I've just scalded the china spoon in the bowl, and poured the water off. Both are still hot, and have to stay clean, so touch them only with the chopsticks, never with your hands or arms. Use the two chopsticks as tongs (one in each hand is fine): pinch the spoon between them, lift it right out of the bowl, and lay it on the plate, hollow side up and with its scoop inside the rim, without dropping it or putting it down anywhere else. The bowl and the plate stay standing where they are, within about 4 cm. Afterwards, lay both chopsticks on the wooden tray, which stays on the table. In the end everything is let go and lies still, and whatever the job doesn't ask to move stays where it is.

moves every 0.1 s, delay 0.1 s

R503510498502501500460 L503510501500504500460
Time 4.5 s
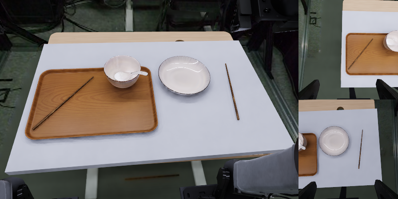C553 R552562348496589546600501507092 L417566336497588546599497511092

R507521496503501500460 L506520502500507500460
R509530492505502500469 L509529503501511501469
R512530489507502500487 L513530503503515501487
R509526488507501500494 L515525502504515500494
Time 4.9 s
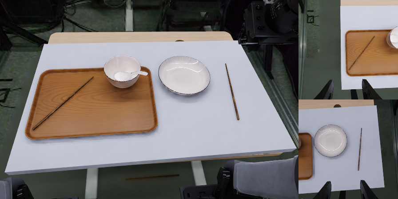C553 R555572347498588548600500504044 L417575337499590544600498507044

R509528489507500501500 L517527502504517500500
R509531491508500501500 L518529504504518500500
R508531491507500501500 L519529503503518500500
R507531490507499501500 L519529504503518500500
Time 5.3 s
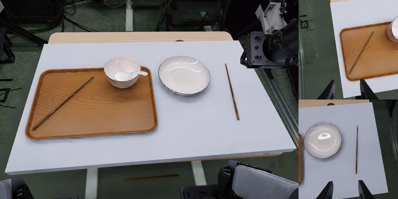C553 R560585343501584554600499500041 L421588338505589545600498491041

R508532491508500501500 L519530504504519499500
R508531491507499501500 L518528504504518499500
R507532492507499501500 L519529503504519499500
R508532493508499501500 L520530505504519500500
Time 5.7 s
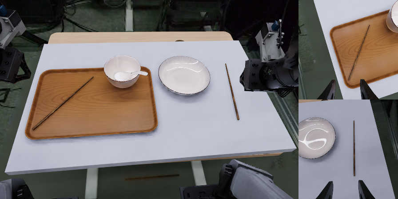C553 R564598340503580560600499497041 L424600339512589545597499476041

R507531492507499501500 L519530504503518499500
R506529493507499501500 L518530504502518499500
R505525495507498500500 L516528504502516499500
R503521495506498501500 L516525503502515499500
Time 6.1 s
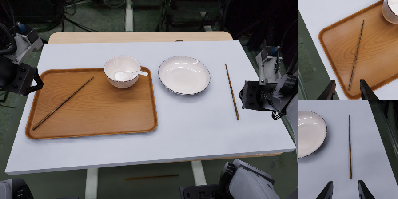C553 R568609338505577564600499494041 L427610340517588544593500464041

R502516496505497501500 L515520502502513498500
R501510499505497500500 L513514502501511498500
R500507500505497500500 L512511502501509498500
R500506500505498500500 L511509503502508498500
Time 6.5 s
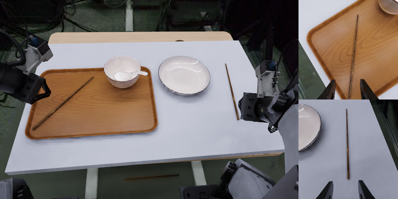C553 R569616336505574567600500493041 L430617340522588542589500454041

R501505500504498500500 L510509503502507498500
R501504500504498500500 L510508502501507498500
R501503500504498500500 L510508502501507498500
R500504500504499501500 L510507503502507498500
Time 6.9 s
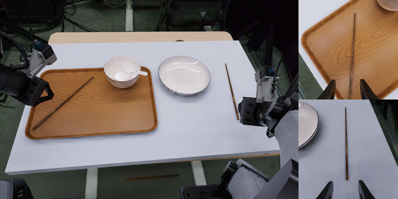C553 R570619335505573568600499493041 L431620340523588542587501450041

R500504500503499501500 L509507502502506498500
R499501501503498501500 L509504502501505498500
R499499501503498501500 L508502501501504498500
R499498502502498500500 L507500502501504498500
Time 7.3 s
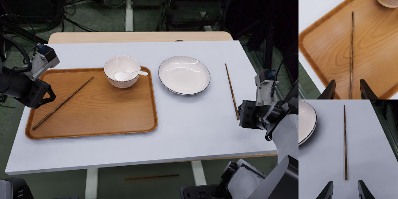C553 R571620335505572569600500493041 L431622340524588541586501448041

R499498502 L507500502502503498500
R499498502 L507500502502503498500
R499497502 L507500502501503498500
R499498502 L506499501501503498500
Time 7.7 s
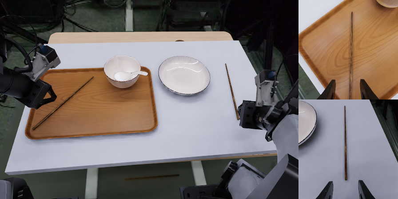C553 R571620335505572569600500493041 L432622340525588541585501447041

R499498501 L504499501
L502499501
hold
hold
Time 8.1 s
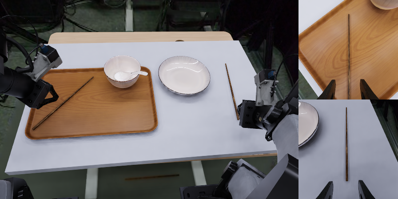C553 R570620335504571570600500494041 L433622340527587541584500446041

hold
R501509505 L502511503
R502519511 L504521506
R499519507 L504521502
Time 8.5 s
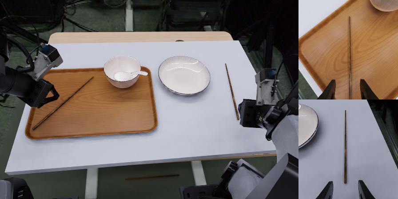C553 R572620338506567574600497494041 L434624343527586544583502444041

R496525503496501503500 L504522499496498500500
R498520505 L502519502498497500500
R499521506498502502500 L502520502498496500500
R497518503497502502500 L500517499497496500500
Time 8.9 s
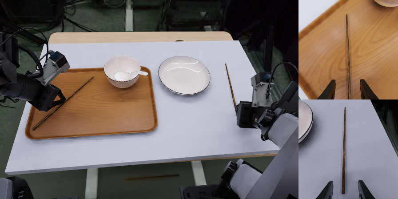C553 R572626340504569573600499495041 L436629344529586543582501443041

R497516501497502502500 L498514498497496500500
R498513501497502501500 L497513499498496501500
R498514500497502501500 L497513498497496501500
R498510500497501501500 L497510497497497501500
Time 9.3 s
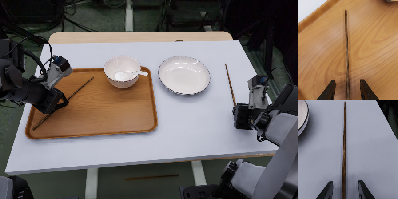C553 R572631341504569572600500495041 L436634344529586542582500443041

R498510499498501501500 L497509498498497501500
R499510500 L496509499498497501500
R498512499 L497511498498497501500
R497512498497501501500 L496510498498497501500
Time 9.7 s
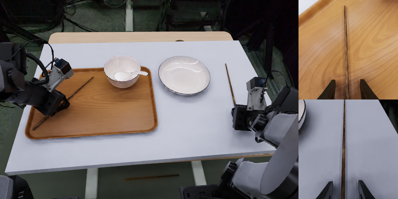C553 R572633341504569572600500495041 L436636344529586542582500443041

R498508498497501501500 L497507497498497501500
R497507498497501501500 L497506497497497501500
R497507497497501501500 L497506496497497501500
R497507497497501501500 L497506496497497501500
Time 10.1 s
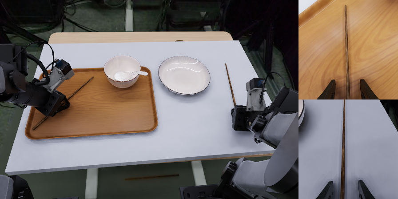C553 R572633341504569573600499495041 L436636345529586543582501443041

R497507497497501501500 L497506496497497501500
R497507497497501501500 L497506496497497501500
R498507497497501501500 L497506496497497501500
R498506496497501501500 L497505496498498501500
